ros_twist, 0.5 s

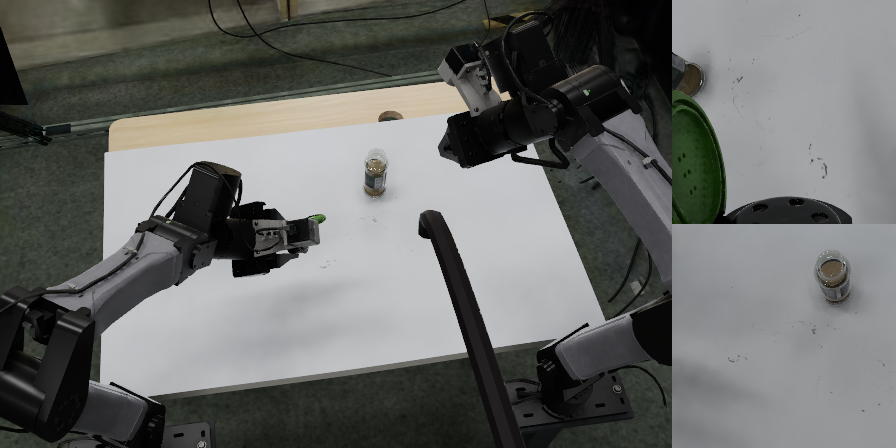R 263 -161 296, 46 38 -80, 37 -90 -22, 13. L 251 65 124, 28 -71 -65, -90 4 -44, 37. Camera -343 84 1043, 56 -8 -83, -14 -99 1

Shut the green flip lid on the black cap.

right_twist: {linear: {x: -0.040, y: 0.199, z: -0.017}, angular: {x: 0.16, y: 0.09, z: 0.49}}
right_gripper: {position: 0.012}
left_twist: {linear: {x: -0.002, y: -0.013, z: 0.066}, angular: {x: -0.57, y: -0.41, z: 0.04}}
left_gripper: {position: 0.000}
